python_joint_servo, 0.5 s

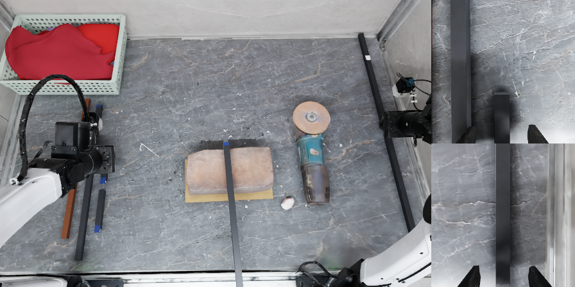R joints -29 116 77 -27 -9 -29, 420 -510 36, 42 -7 -90, 1 -100 8, 44. L joints -4 90 41 -16 -4 -4, 340 284 29, 45 1 -89, 1 -100 -1, 47. Camera 71 -14 781, 37 -1 -93, -2 -100 0
right.servo_j([-0.506, 2.027, 1.350, -0.477, -0.155, -0.514])
right.gripper.move(0.044)
left.servo_j([-0.077, 1.563, 0.723, -0.276, -0.064, -0.074])
left.gripper.move(0.047)

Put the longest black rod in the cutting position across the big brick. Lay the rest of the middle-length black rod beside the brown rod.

right.servo_j([-0.507, 2.051, 1.322, -0.444, -0.148, -0.510])
right.gripper.move(0.045)
left.servo_j([-0.492, 1.277, 0.915, -0.848, -0.226, -0.496])
left.gripper.move(0.065)
